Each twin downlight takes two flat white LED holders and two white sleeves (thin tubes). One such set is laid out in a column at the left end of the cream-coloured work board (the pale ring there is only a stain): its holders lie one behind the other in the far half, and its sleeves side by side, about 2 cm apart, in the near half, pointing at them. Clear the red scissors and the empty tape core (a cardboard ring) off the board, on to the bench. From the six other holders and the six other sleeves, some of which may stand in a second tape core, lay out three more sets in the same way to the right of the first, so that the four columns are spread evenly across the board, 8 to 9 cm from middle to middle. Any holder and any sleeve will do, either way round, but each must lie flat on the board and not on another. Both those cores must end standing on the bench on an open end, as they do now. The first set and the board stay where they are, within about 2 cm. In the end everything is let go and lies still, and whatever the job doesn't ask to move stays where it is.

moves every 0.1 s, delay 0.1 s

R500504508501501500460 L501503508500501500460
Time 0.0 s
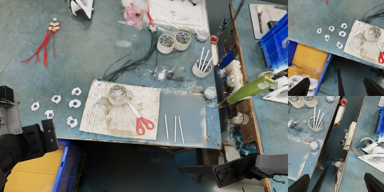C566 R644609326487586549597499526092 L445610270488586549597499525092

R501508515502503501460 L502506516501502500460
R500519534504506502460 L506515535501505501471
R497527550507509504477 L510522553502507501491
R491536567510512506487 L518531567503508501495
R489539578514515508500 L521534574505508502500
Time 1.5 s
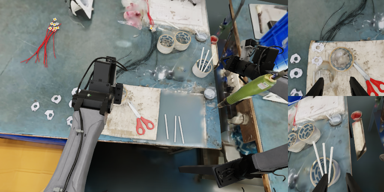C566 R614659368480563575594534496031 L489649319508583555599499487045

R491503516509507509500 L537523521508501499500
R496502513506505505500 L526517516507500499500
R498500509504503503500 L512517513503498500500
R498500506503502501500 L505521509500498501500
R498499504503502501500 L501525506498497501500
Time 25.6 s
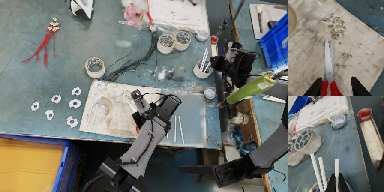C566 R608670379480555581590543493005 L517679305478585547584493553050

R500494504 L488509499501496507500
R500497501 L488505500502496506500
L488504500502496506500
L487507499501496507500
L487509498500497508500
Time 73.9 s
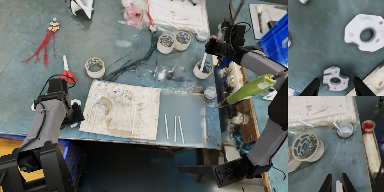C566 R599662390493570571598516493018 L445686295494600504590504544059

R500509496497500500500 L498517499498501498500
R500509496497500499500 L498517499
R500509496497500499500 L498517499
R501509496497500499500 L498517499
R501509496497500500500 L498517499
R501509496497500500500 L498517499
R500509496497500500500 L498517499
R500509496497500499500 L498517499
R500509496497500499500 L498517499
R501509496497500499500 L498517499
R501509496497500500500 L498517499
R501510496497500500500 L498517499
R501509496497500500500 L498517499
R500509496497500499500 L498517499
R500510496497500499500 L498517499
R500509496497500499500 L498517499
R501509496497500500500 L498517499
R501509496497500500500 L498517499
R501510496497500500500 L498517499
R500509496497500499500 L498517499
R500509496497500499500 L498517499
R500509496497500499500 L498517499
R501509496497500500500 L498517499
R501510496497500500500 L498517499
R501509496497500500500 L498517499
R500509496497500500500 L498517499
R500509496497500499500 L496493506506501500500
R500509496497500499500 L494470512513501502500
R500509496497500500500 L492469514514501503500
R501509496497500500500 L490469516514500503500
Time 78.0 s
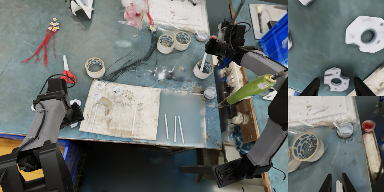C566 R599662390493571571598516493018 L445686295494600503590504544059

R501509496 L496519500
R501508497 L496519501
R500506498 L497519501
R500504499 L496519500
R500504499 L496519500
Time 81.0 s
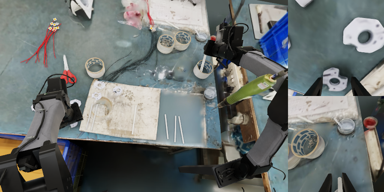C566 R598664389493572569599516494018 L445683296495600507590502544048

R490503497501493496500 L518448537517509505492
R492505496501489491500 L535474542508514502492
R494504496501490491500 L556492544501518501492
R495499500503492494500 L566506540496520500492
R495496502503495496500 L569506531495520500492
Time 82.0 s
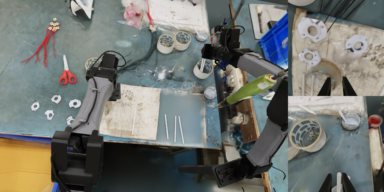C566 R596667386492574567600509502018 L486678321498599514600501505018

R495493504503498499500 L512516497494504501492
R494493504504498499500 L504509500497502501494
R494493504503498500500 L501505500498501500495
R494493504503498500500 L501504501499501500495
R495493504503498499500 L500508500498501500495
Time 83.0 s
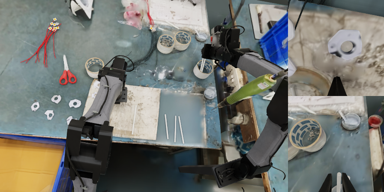C566 R596667386492574567600509502018 L488685319497600506600503503000

R495493504504498499500 L499520496496501501500
R495493504503498499500 L499520496496501501500
R495492504504498500500 L499520496496501501500
R495492504504498500500 L499520496496501501500
R494492504504498500500 L499520496496501501500
R494492504504498500500 L499520496496501501500
R494492504504498500500 L499520496496501501500
R494492504504498500500 L499520496496501501500
R495492504504498500500 L499520496496501501500
R495492504503498499500 L499520496496501501500
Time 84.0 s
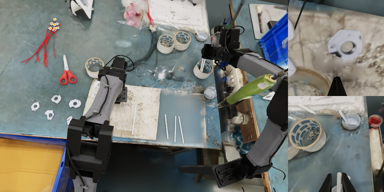C566 R596667386492574567600509502018 L488685319497600505600503503000

R496493503503498499500 L499520496496501501500
R497493503503498500500 L499520496496501501500
R497493503 L499520496496501501500
R497494503 L499520496496501501500
R498494502 L499520496497501501500
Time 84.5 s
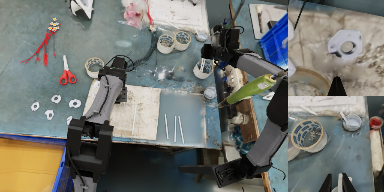C566 R595667387492573567600508503018 L488685319497600505600503503000

R498494502 L499520496497501501500
R497494502 L499520496496501501500
R498494502 L499520496496501501500
R498494502 L499520496497501501500
R497494502 L499520496497501501500
R497494502 L499520496497501501500
R497494502 L499520496496501501500
R498494502 L499520496496501501500
R498494502 L500501501501501500500
R498494502 L501464508510500499500
R498494501 L502445510514500498500
R498494501 L501447510513500498500
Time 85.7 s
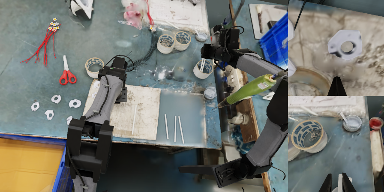C566 R595666387492573568600508503018 L488684319497600506600503503000

R498495501 L501451509512500498500
R498495501 L501464506509500498500
R498494501 L501473504507500499500
R498494502 L501475504506500499500
R498494501 L501475504506500499500
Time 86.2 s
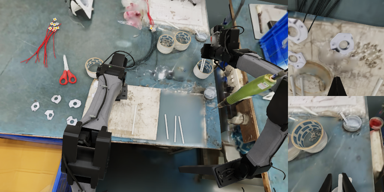C566 R595667387492573568600508503018 L489677320498599511600502503000

R498494501 L501475504506500499500
R498494501 L501475504506500499500
R498494501 L501475504506500499500
R498494501 L501476504506500499500
R498494501 L501480504506500499500
R498495501 L500488503504500499500
R499495501 L500496502
R499495501
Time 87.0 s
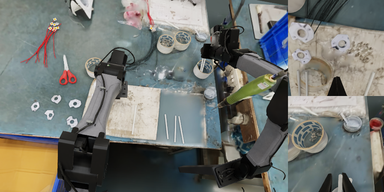C566 R595666387492573568600508504018 L489671321499599516600501503000

R499495501
R499495501
R499495501
R499495501
R499495501
R499495501
R499496501
R500496501
R500496501
R500496501
R500496501
R500496501
R500496501 L501501500500500500540
R500496501 L501500501500500500540
R500496501 L500500501500500500540
R500496501 L500500501500500500521
R500496500 L500500501500500500512
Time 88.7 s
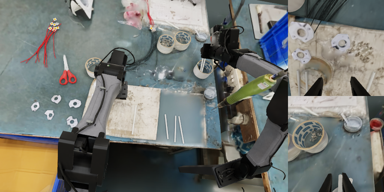C566 R595666387491573568600508504018 L489671321499599516600501503052

R500496501
R500496500
R500496500
R500496501
R500496501
R500496501
R500496500
R500496500
R500497500
R500497501
R500497501
R500497500
R500497500
R500497500
R500497500
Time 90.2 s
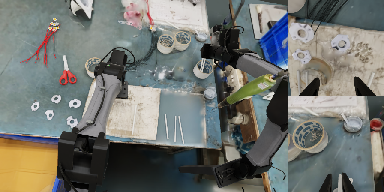C566 R595666387491573568600508504018 L489671321499599516600501503059

R500497500
R500497500
hold
hold
hold
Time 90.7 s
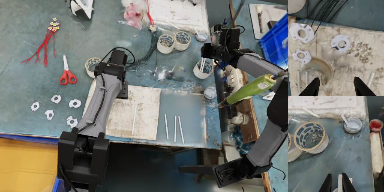C566 R595665387491572569600508504018 L489671321499599517600501503059

hold
R500501500499500500488 L493486499504498499500
R500501500499500500488 L486471499508496499500
L468474493508491499500
L450479488507485499500
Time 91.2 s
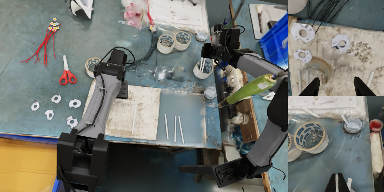C566 R595665387491572569600508504006 L488669321499598518600501504059

L432491480505480499500
L426501475504477499500
R500501500499500500507 L428506467504476499500
L433503466506476499500
L444509467505478499500
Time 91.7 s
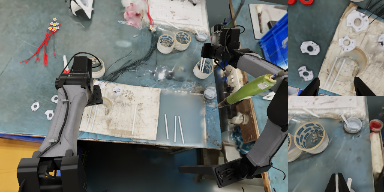C566 R595665387491572569600508504006 L461668310494598519595500530059

L452517468503480499500
L467527474499485499500
R501502500 L478533477496489498500
R501502500 L489530486495494498500
R501502500 L495532490494497498500
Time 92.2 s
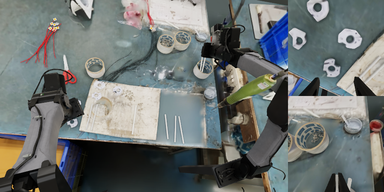C566 R595665387491572569600508504006 L446674298492598515587499550059

R501503500 L499533491493498498500
R501503500 L500533489492498498500
R501503500 L501531488492498498500
R501503500 L501529487492498498500
R501503500 L501529486492498498500
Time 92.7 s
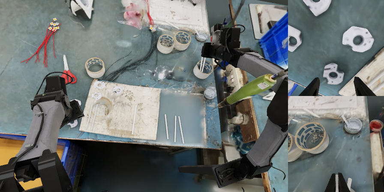C566 R595665387491572569600508504006 L445681297493599510586501551059

R501503500 L501529486492498498500
R501503500 L501529485492498498500
R501503500 L502530484491498497500
R501503500 L501525485492499498500
R501503500 L501521486494499498500
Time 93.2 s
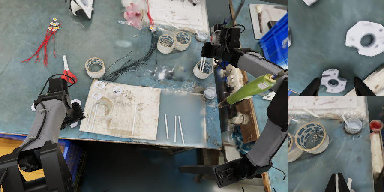C566 R595665387491572569600508504006 L445686296494600506586502551059

R501502500 L501521486494499498500
R501503500 L501521486494499498500
R501503500 L501521486494499498500
R500503500 L501521486494499498500
R501503500 L501521486494499498500
R501502500 L501521486494499498500
R501502500 L501521486494499498500
R501503500 L501521486494499498500
R501502500 L501521486494499498500
R500502500 L501521486494499498500
R501502500 L501521486494499498500
R501502500 L501521486494499498500
R501503500 L501521486494499498500
R500503500 L501521486494499498500
R500502500 L501521486494499498500
R501502500 L501521486494499498500
R501503500 L501521486494499498500
R501502500 L501521486494499498500
R501502500 L501521486494499498500
R501502500 L501521486494499498500
R501503500 L501521486494499498500
R501502500 L501521486494499498500
R500502500 L501521486494499498500
R500502500 L501521486494499498495
R501502500 L501521486494499498495
R501503500 L501521486494499498492
R501502500 L501521486493499498492
R501502500 L500520485493499499492
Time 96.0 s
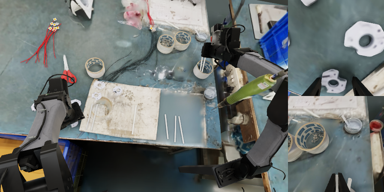C566 R595665387491572569600508504006 L446686297495600506586501551051

R500502500 L499520484493499500492
R500503500 L498520484493498500492
R501502500 L498520484493498501492
R501502500 L498520483492498500492
R501502500 L498520483492498500492
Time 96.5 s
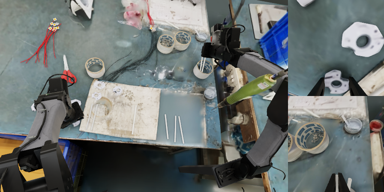C566 R595665387491572569600508504006 L446686297496600507586499551041

R501502500 L498520483492499500495
R500503500 L498520484492499501506
R500491505 L495484494503498504500
R500478511 L492449504514498506500
R500464515 L497437510517500507500
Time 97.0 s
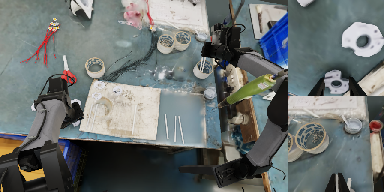C566 R595662388491572569600508504006 L446685297496600508586500551041

R500461515 L503428519519503507500
R502473507496500499500 L520456526510508505500
R503485501493500498500 L536486531500512502500
R504498496491500498500 L556505533493518500500
R504504496491500498500 L564518531489520500500
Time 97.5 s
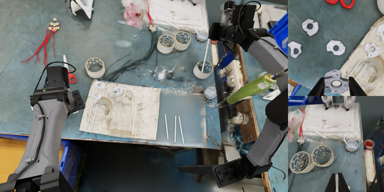C566 R593640395490567574599509505006 L451667308492596526590496543041

R508491484496501499500 L568515524489520501500
R512475473501502500500 L569506521491520501500
R522480454498504499500 L563508513491518502500
R530480439496506499500 L556516507490516502500
R536489427494509499500 L539527495487512503500
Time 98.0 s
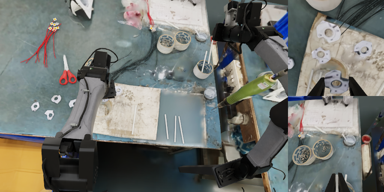C566 R597635384491571570600509504006 L482673322499598519598498517041

R539504420490510498500 L526532490486509503500
R537517414488511498500 L512526488488506503500
R536522413487512498500 L504519489491504503500
R533520410489512499500 L501514490493503502500
R530517409491512499500 L501513490494503502500
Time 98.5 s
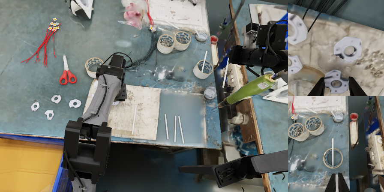C566 R607636355496578562600508496006 L488682321498600509599501512041

R524514407494511500500 L501516490493503502500
R519513407496510501500 L501519489492503502500
R508513407499506504500 L501520488492503502500
R497513407502502505500 L501521488492503502500
R483515409504494508500 L501521488492503502500
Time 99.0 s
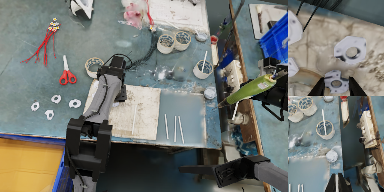C566 R612637320497578562599512490006 L488684320498600506599501512041

R473516412505487511500 L501521488492503502500
R468520418502480513500 L501521488492503502500
R463523423499473514500 L501521488492503502500
R460524432492469512500 L501521488492503502500
R458524439486467509500 L501521488493503502500
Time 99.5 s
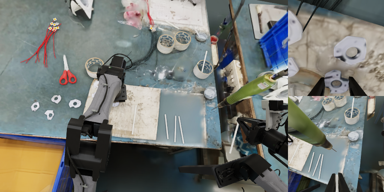C566 R598636286464565567593528523006 L488684320498600506599501512041

R452520452479471500500 L501521488493503502500
R446517460476474493500 L501521488493503502500
R441512482475487487500 L501521488493503502500
R440503504479500486500 L501521488493503502500
R437495529484514490500 L501521488493503502500
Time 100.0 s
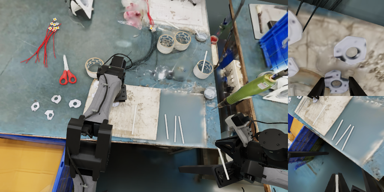C566 R577642269450582528580532550006 L488684320498600506599501512041

R433490543489520494500 L500521488493503502500
R431512557490526491500 L501521488493503502500
R432536566490529485500 L501521488493503502500
R439555573492532484500 L501521488493503502500
R446563574494532484500 L500521488493503502500
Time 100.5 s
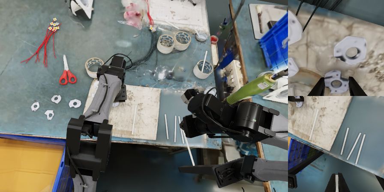C566 R548650287474595517595521525006 L488684320498600506599501512041

R460555566499529488500 L501521488493503502500
R469547559501526491500 L501521488493503502500
R486541542502520492500 L501521488493503502500
R496539530501516491500 L500521488493503502500
R507536516500511490500 L501521488493503502500
